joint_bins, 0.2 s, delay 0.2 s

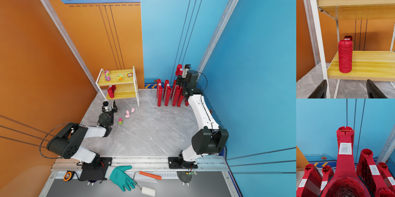R joints -1 94 92 -13 1 2, 517 -316 370, 97 -4 -25, -4 -100 -2, 35. L joints -18 93 24 77 -29 4, 402 255 202, 98 18 12, 18 -98 0, 58. Camera -54 -62 794, 64 0 -77, 0 -100 0

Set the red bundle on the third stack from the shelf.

128 127 110 144 128 128 0 128 128 128 128 128 128 159
